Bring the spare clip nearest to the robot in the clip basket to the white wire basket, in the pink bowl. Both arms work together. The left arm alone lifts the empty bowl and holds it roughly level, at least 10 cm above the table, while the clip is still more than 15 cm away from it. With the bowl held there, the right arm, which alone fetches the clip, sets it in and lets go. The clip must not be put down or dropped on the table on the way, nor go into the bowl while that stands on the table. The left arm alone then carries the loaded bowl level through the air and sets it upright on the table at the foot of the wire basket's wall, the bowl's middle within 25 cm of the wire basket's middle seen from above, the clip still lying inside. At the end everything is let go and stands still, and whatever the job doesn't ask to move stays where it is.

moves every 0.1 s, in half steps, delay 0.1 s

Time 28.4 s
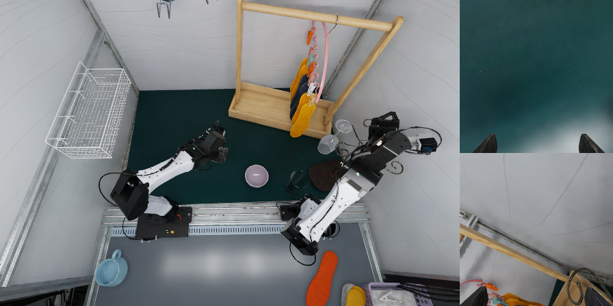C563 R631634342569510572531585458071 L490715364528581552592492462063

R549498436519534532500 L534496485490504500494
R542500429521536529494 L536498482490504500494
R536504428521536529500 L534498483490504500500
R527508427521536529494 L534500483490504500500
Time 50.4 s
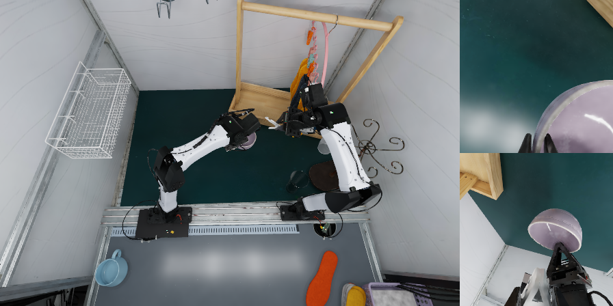C563 R544671367449580532488531406023 L504703370497590543590484540010

R456526507487478510500
R458524506487480508500
R460518506489482508500 L502498500500498500500
R474506500495486507500
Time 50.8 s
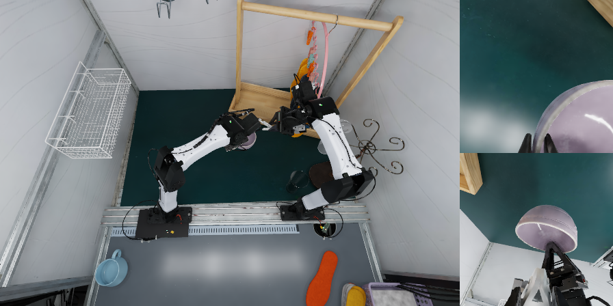C563 R539676370444580522495523403023 L504702370497590543590484541010

R479502495497488505500
R481502495497490505500
R479506495494490503500
R479512495492490503500
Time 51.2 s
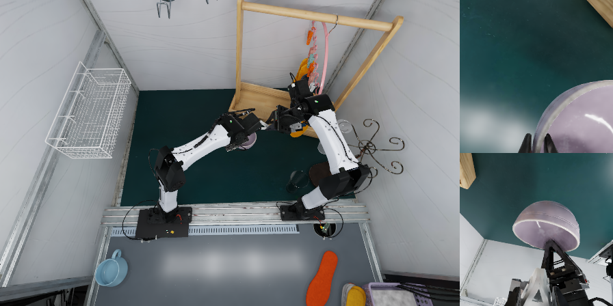C563 R537677371442579519498521402023 L504702370496590543590484541010

R479512495492490503500
R481512495492490503500
R485506492494492503500
R488502490496492503500
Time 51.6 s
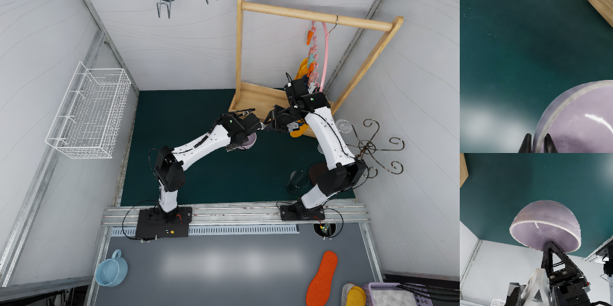C563 R535679372441580515500518402023 L504703370496590543590484541010

R492500489498494502500
R492498489
R492500489
R492500489
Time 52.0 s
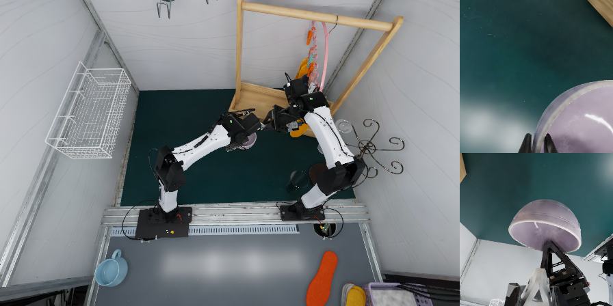C563 R534679372441579514501518402023 L504703370496590543590484541010

R495500491
R497500492
R499500494
R499502496
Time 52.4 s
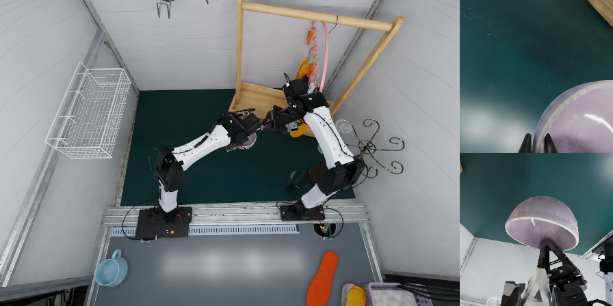C563 R534678371440579513502518402023 L504703370496590543590484541010

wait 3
R490512501494496501500
R481524505490494500500
R467538509484490500500
R460548514482490499500
R460548516484490500500
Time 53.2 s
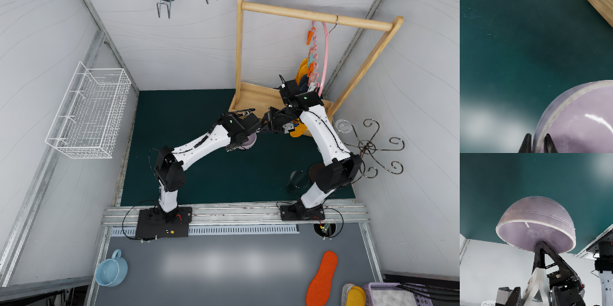C563 R530684371440580504507510401023 L504703370496590543590484541010

R462544514486492500500
R466540513490494500500
R466540515492496499500
R470538515494498499500
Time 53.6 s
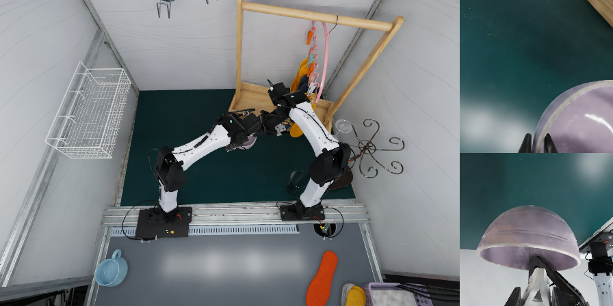C563 R525690371441581496512503401023 L504703370496590543590484541010

R474538514493500497500
R479536511493502497500
R485538508491504495500
R489536508493504495500
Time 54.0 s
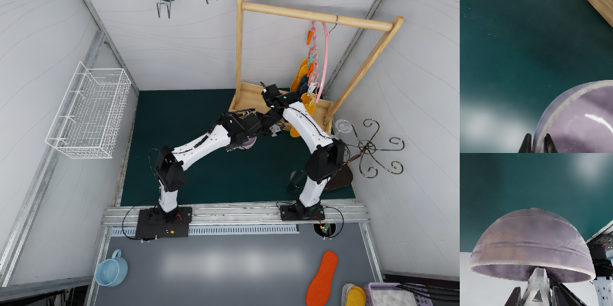C563 R520695372442581492515501401023 L504703370496590543590484541010

R493534507493506495500
R495528507493506495514
R499522508495506495510
R501520508495506495505
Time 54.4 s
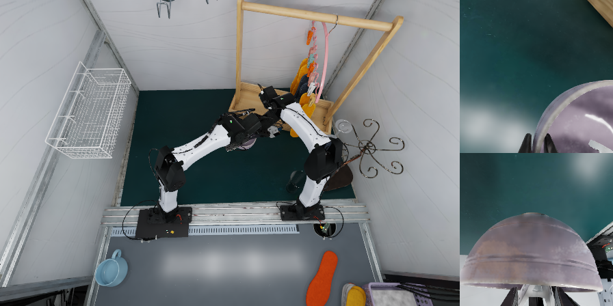C563 R519697372442581491514500401031 L504703370496590543590484541010

R503518508495504495500
R503518508495504495500
R503518508495504495500
R503514506497504496500
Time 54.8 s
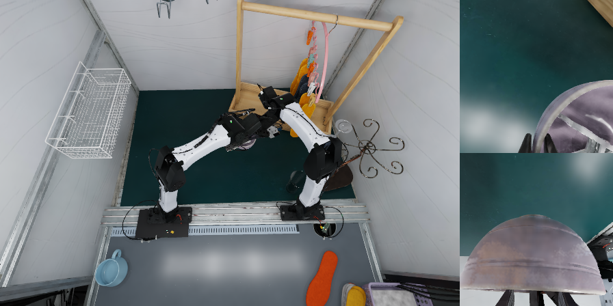C563 R519698372442581491514499401033 L504703370496590543590484541010

R509492505502504500500
R517472504505502503500
R527450502509502507500
R534430499514502510500
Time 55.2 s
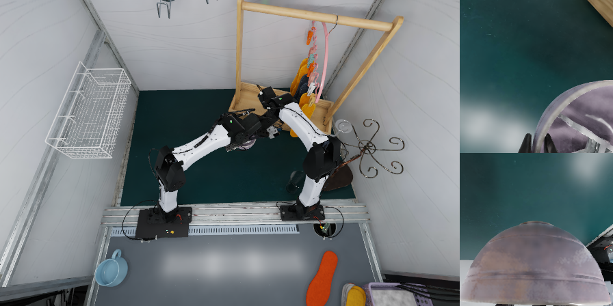C563 R520699373443582491512498401033 L504703370496590543590484541010

R546408495520504511500 L482498503500496500500
R552392484526504512500 L464498505500490500500
R538410482522502509500 L464498503500492500500
R539422476521504507500 L442496505502486500500
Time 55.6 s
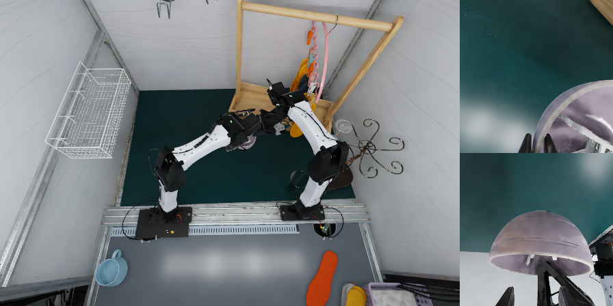C563 R527688373440580501508507401033 L503704370494591542589486542010

R541432476523506505500 L424486507504482497500
R545444477520508501500 L406480510505476495500
R545452477520510499500 L399476511507474493500
R534468483516508498500 L417480511507478493500
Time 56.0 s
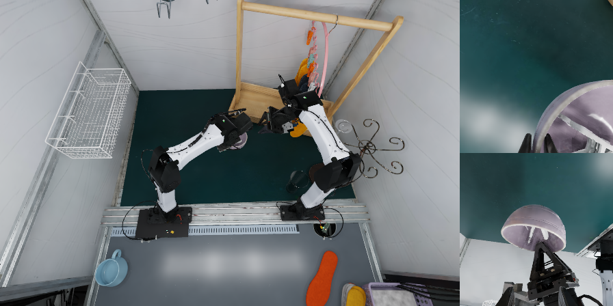C563 R532679370439579510504516401033 L490705371489591540585487551010

R526482486510506499500 L418486508507478495500
R521486493510506499500 L420490508505478495500
R521484493510508499500 L408494508505476495500
R518482495510506500500 L402494509505474495500
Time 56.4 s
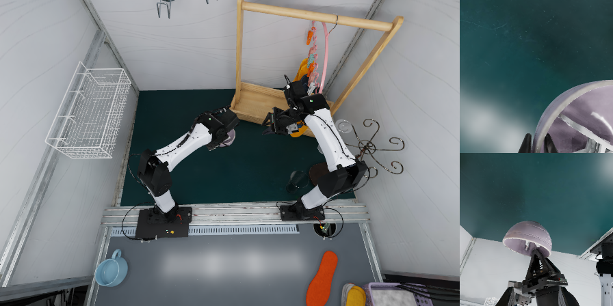C563 R534679368441580513502518402033 L478705373485591539578487561010

R514480498510504500500 L402494507505474495500
R510484500508502501500 L406496506506476497500
R508488501506502501500 L434496504506484497500
R506486501506502501500 L434498504506484497500
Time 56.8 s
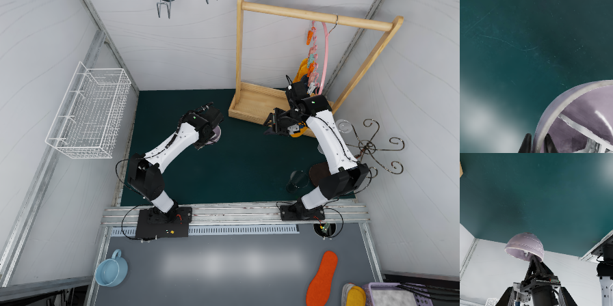C563 R535678368442580515501519402033 L463705374479591537568486572010

R506486501506502501500 L428500505506484497500
R506486501506502501500 L412504505506480497500
R504488499507502503500 L432500502504486497500
R502490500 L436502502504488497500
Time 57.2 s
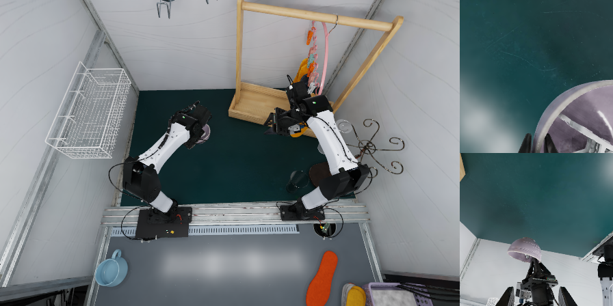C563 R536677368441579517500521402033 L450707375475590535559486579010

L434504502506486497500
R498504502 L417510502504482497500
R498506502 L435506500504486497500
R498506502 L440506503506488497500
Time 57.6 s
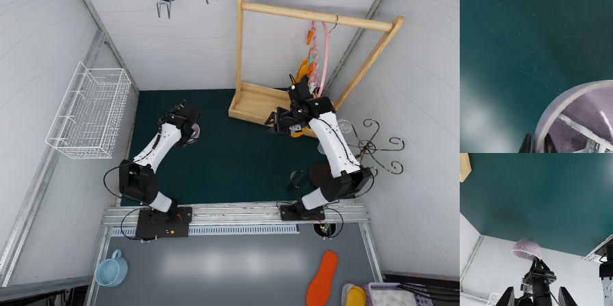C563 R536676368441578519500523403033 L438709376471590531550487585010

R498506500 L436510502505488495500
R498506500 L421512502505484495500
R500504500 L437508501505488495500
L446510504505490495500
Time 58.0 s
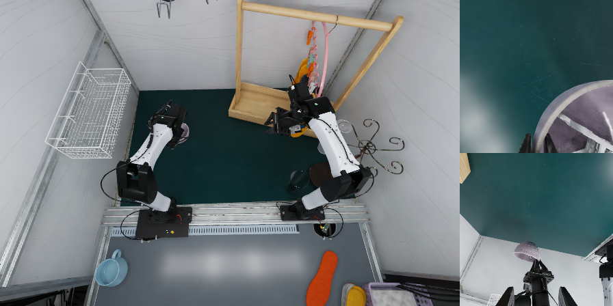C563 R536676368441579518499523403033 L426712376467590528541487590010

L444514504505490495500
L430520504505486495500
L442518503505488495500
L446522504505490495500
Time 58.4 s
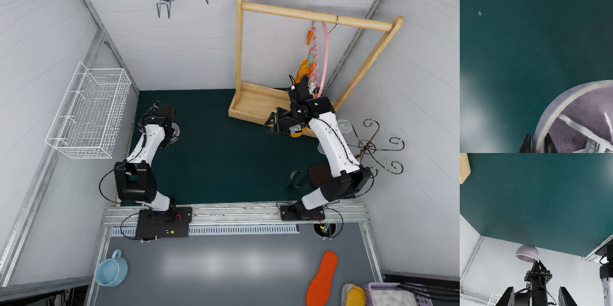C563 R536676368441579519499522403033 L415714376464590526532486594010

L445530508503490495500
L434536508503486493500
L428548507501484494500
L434554506503486493500
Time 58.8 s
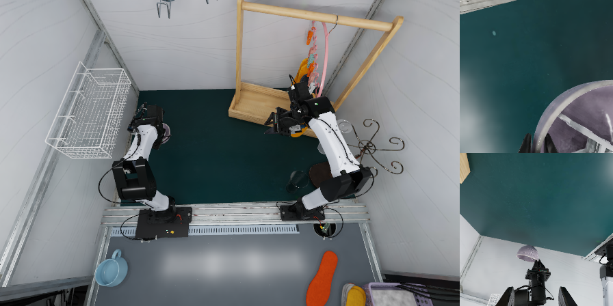C563 R536676368441578518499522402033 L404718377462590522522486596010

L455546507503492495500
L471548508505496495500
L483546511507500495500
L489548508505500495500
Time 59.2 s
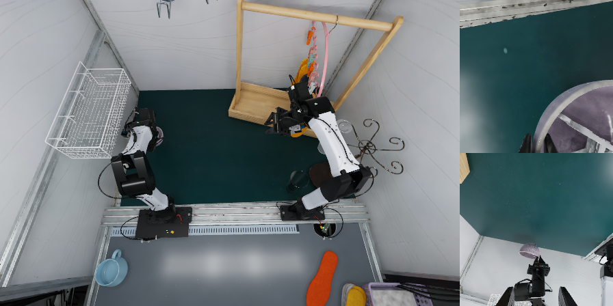C563 R536676368441578518499522402033 L397725377460590520517486598010

L493536507505502495500
L497530509505502495500
L499526508507502495500
L499528506505502495500
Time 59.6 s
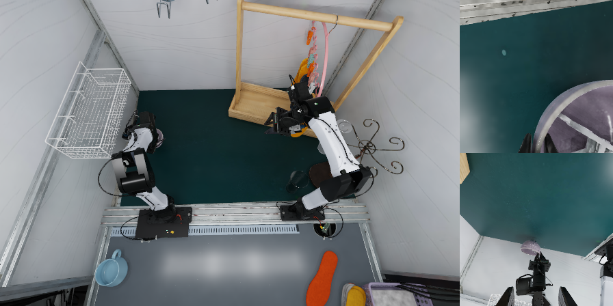C563 R536676368441578518499522402033 L396729377460590520516485598010

L500532502503502495500
L500528502503502495500
L502526502503504495500
L503524504503504495500
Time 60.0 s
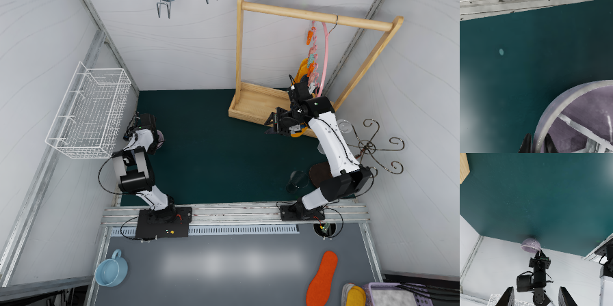C563 R536676368441579518499522402033 L396732377460590520516485598010

L503522504503502495500
L502518502503502495500
L502514500503502493500
L502512500503502493500
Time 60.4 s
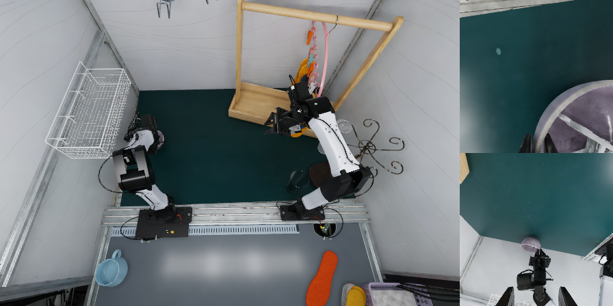C563 R536676368441579518499522402033 L396734377460589520516485598010

L502510500503502493500
L504510499503502495500
L504508499
L504504499
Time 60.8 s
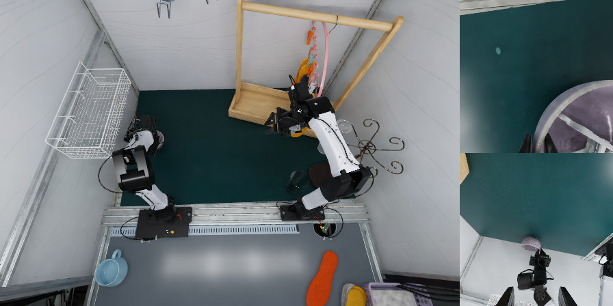C563 R536676368441579518499522402033 L396735377461590521515484598010

L504504499
L504504501
L504504501
L504504501
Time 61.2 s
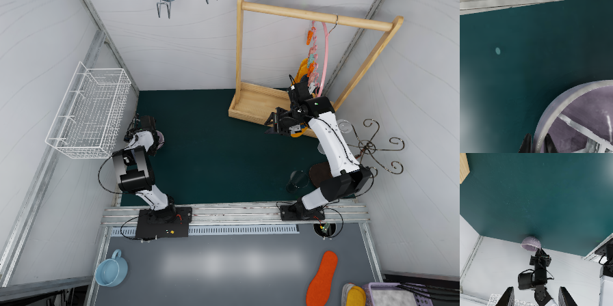C563 R536676368441579518499522402033 L396735377461590522516483597010

L502504500
L502504500500502498519
L502504500500502498519
L502502498498502498512
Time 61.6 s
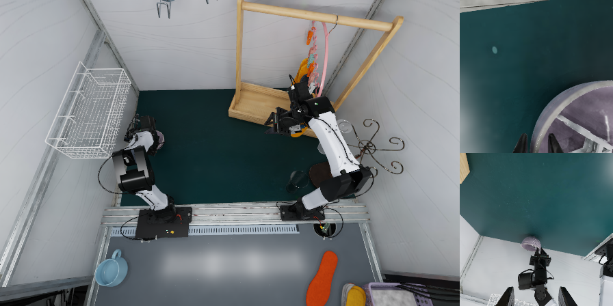C563 R536676368441579518499522402033 L396735378462590523516482597022

L501502492494500501500
L500504490494500501500
L500502490494498501500
L506488487494498501500
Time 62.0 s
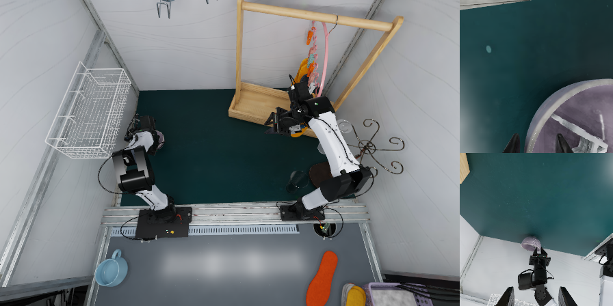C563 R536676368441579518499522402033 L396735378463590524517481597028

L514472484
L524448484
L530422487
L539406490505498503500
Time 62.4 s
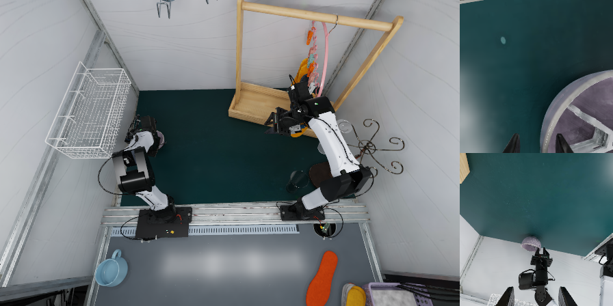C563 R536676368441579518499522402033 L399732375464591520517485597028

L542408484503496504500
L537426480501494504500
L533438477499494504500
L517458481499494504500
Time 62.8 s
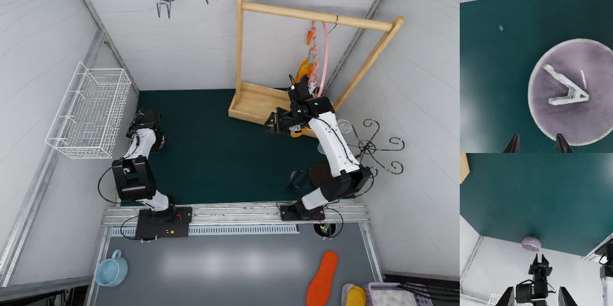C563 R536676368441579518499522402033 L406721374465591522519484597028

L506468489501494504500
L497476494503494506500
L496476501505494505500
L496476503507496505500
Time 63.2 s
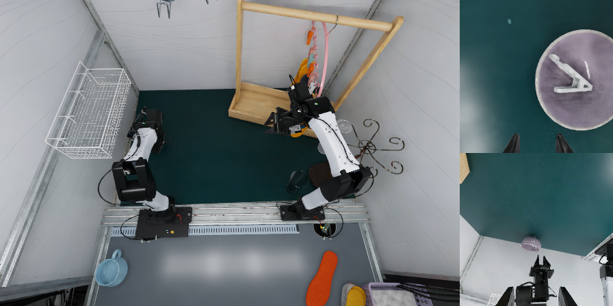C563 R536676368441579518499522402033 L408720372465591520517486597028

L497476505507496505500
L497478505507496505500
L499484504505498503500
L498492502
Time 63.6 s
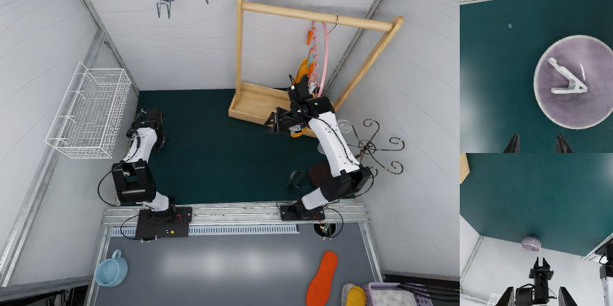C563 R536676368441579518499522402033 L407717373462590522516483597028

hold
hold
hold
hold
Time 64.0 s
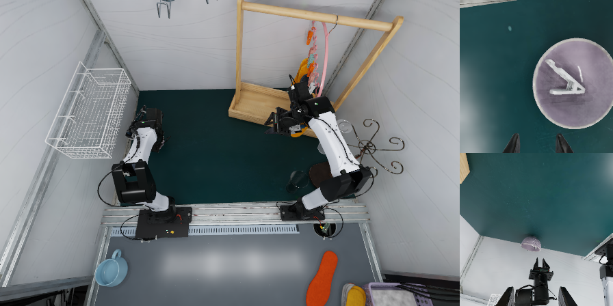C563 R536676368441579518499522402033 L407717373462590522516483597028

hold
hold
hold
hold
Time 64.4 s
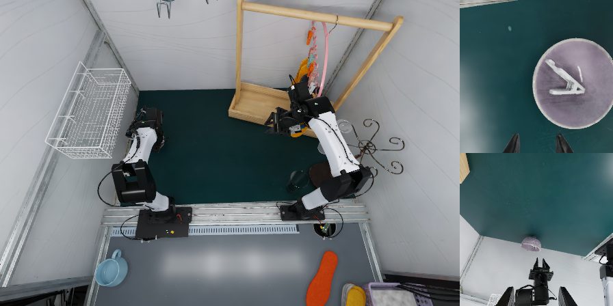C563 R536676368441579518499522402033 L407717373462590522516483597028

hold
hold
hold
hold
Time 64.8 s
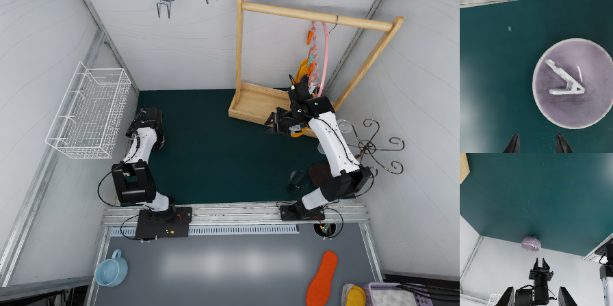C563 R536676368441579518499522402033 L407717373462590522516483597028

hold
hold
hold
hold
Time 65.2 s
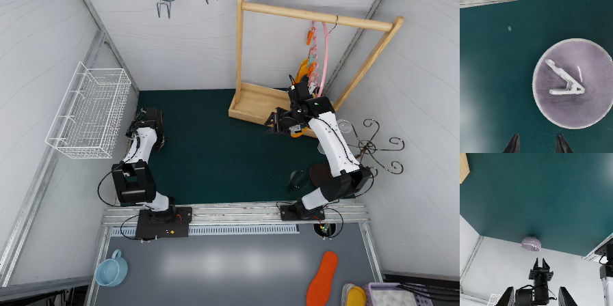C563 R536676368441579518499522402033 L407717373462590522516483597028

done
